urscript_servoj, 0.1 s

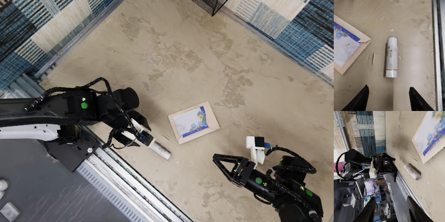R joints 5 94 53 -53 -74 -4, 237 -116 151, -13 95 -28, 1 -28 -96, 46. L joints -35 60 27 -27 27 42, 149 105 74, 9 -62 -78, -99 -11 -2, 58. Camera 142 -2 771, 17 14 -98, 64 -77 1
servoj([0.0953, 1.6436, 0.9248, -0.9283, -1.2883, -0.0616]) # right
rq_move(128) # right
servoj([-0.6127, 1.0426, 0.4644, -0.4677, 0.4647, 0.7290]) # left
rq_move(96) # left

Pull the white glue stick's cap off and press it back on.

servoj([0.0927, 1.6480, 0.9303, -0.9462, -1.2844, -0.0770]) # right
rq_move(130) # right
servoj([-0.5924, 1.0326, 0.4949, -0.5615, 0.4862, 0.7624]) # left
